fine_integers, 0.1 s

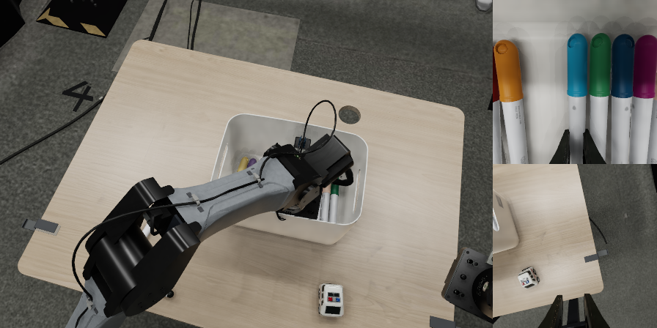R 255 -289 234, 36 -8 -93, -20 -98 1, 22. L 387 -32 22, 25 2 -97, 5 -100 -1, 13. Camera 61 -35 807, 44 12 -89, 27 -96 0
25522,-28944,23396,30258,-3108,5811,2170,38706,-3169,2219,-31024,-786,-3927,1328

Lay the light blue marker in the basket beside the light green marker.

25494,-28947,23376,30258,-3112,5811,2129,38737,-3264,2535,-31115,-788,-3982,2570
